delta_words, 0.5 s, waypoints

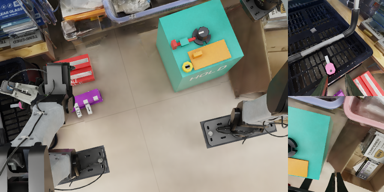R 286 835 378, -8 99 12, 83 0 55, 5. L -341 939 161, -76 62 19, 24 0 97, 30. Camera 1157, 0 99 17, 100 0 0

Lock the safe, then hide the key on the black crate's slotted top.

done
